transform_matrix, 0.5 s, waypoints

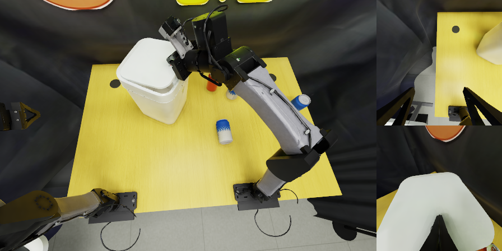R 431 30 335, 55 67 -51, 78 -63 1, 0. L 272 474 311, 48 2 -87, 1 -100 -2, 92. Camera 58 7 717, 35 -5 -94, -7 -100 3
right matrix: 0.311 0.776 0.549 0.431 0.398 -0.631 0.666 0.030 0.863 0.012 -0.505 0.335; gripper: 0.000
left matrix: 0.875 0.015 0.484 0.272 0.005 -1.000 0.022 0.474 0.484 -0.016 -0.875 0.311; gripper: 0.092

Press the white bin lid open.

right matrix: 0.476 0.765 0.434 0.363 0.579 -0.644 0.500 -0.029 0.662 0.014 -0.749 0.335; gripper: 0.031
left matrix: 0.875 0.015 0.484 0.272 0.005 -1.000 0.021 0.474 0.484 -0.016 -0.875 0.311
